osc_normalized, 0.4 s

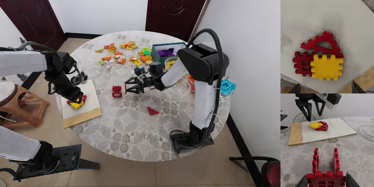R 322 -27 68, 1 98 -20, 100 -1 -1, 51. L 270 254 62, 2 2 -100, -58 -81 -3, 67. Camera -79 -1 563, 56 -15 -81, -15 -99 8

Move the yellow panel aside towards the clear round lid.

[0.019, 0.088, -0.028, 0.027, -0.036, 0.016, -0.03, 0.026, 0.000, -0.125, -0.059, -0.026, -0.001, -0.44]
